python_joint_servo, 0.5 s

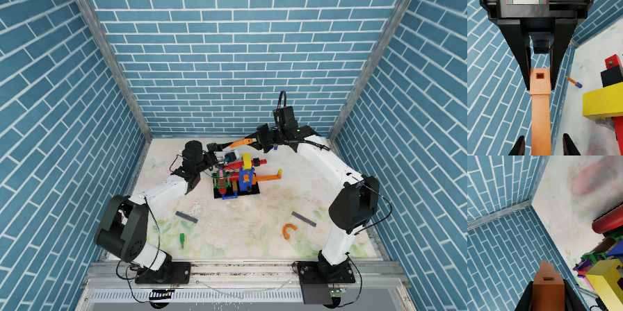R joints 23 104 102 -36 -32 84, 431 -25 296, 40 74 -54, -50 -32 -80, 24. L joints -24 88 55 26 27 56, 401 45 283, 63 -77 -11, -52 -31 -79, 34. Camera -123 35 861, 64 0 -77, 0 -100 -1
right.servo_j([0.401, 1.817, 1.779, -0.631, -0.556, 1.461])
right.gripper.move(0.024)
left.servo_j([-0.414, 1.535, 0.959, 0.455, 0.465, 0.980])
left.gripper.move(0.034)

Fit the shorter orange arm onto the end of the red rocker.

right.servo_j([0.401, 1.817, 1.779, -0.633, -0.556, 1.461])
right.gripper.move(0.000)
left.servo_j([-0.416, 1.516, 0.945, 0.447, 0.446, 0.986])
left.gripper.move(0.036)
